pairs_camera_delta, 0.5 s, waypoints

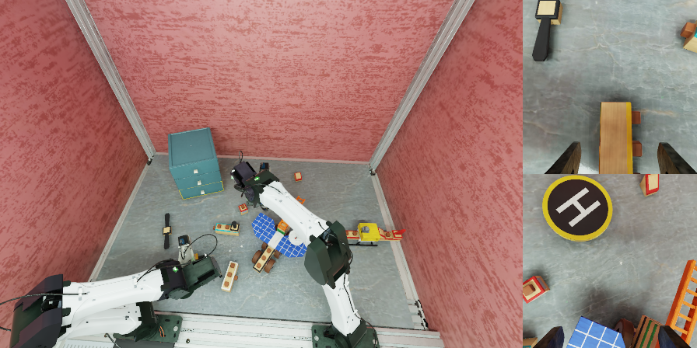R 21 86 866, 22 16 96, 98 1 -22, 74. L -239 308 813, -17 1 99, 97 -19 17, 61. Camera 896, 1 -64 -77

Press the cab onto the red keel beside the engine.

R: position x=-68 y=+11 z=+48 rotation rx=-6.8 ry=-14.4 rz=-10.9 grip=-1 | L: rotation rx=+0.1 ry=+0.0 rz=+0.0 grip=+1
